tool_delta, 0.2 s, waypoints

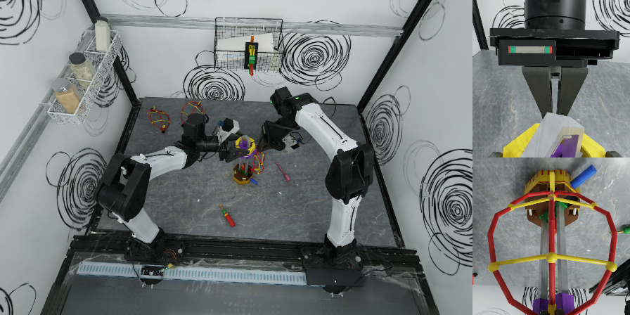R 97 740 525, -50 86 -5, 9 0 -100, 5. L 36 703 518, 97 18 14, 14 -1 -99, 66. Camera 930, 1 84 55, 100 -1 0

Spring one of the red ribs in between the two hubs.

R500500500500494501495 L500500500500500500459
